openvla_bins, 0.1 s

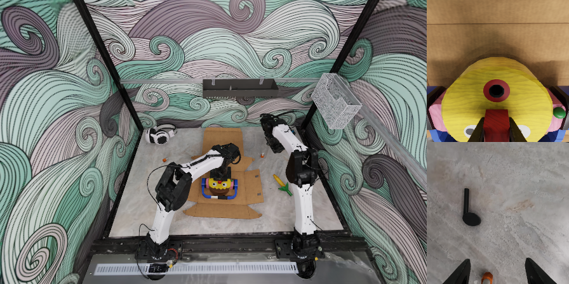R 370 33 1005, 46 41 78, 28 77 -57, 56. L 34 196 902, -1 59 81, 100 4 -2, 22. Camera 890, -1 -65 -76

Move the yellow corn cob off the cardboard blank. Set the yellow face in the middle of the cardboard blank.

127 125 135 132 133 124 162 128 128 129 127 128 127 0
